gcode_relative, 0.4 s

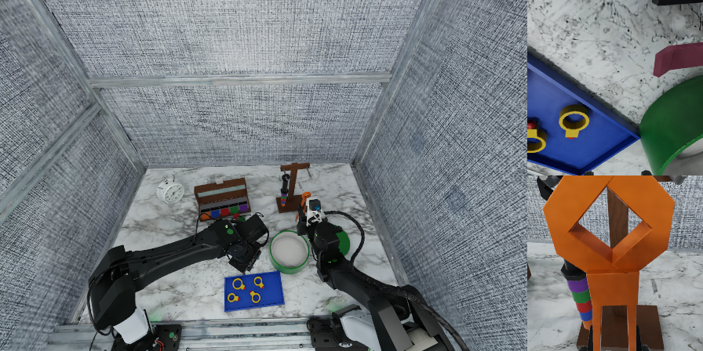R 359 -218 165, 97 18 -19, 17 -98 -4, 29. L 197 -29 100, 4 -26 -97, 80 -56 19, 27. Camera -61 -66 846, 66 -1 -76, -3 -100 -1

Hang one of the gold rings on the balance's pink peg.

T1 G91 G1 X35.5 Y-19.2 Z-5.9 A-0.8 B1.2 C-2.6 S26.5
T2 G91 G1 X-39.1 Y19.7 Z-18.2 A0.0 B8.3 C-9.1 S26.5
